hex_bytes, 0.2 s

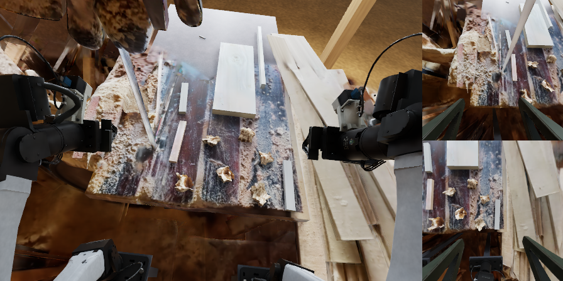R 297 391 252, 3 88 47, 100 1 -8, 92. L -246 411 292, 7 72 69, 100 -2 -7, 88. Camera 700, 6 83 55, 100 -7 0

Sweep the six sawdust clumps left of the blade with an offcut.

8008008008008008000007A08718277F85BC8042A0
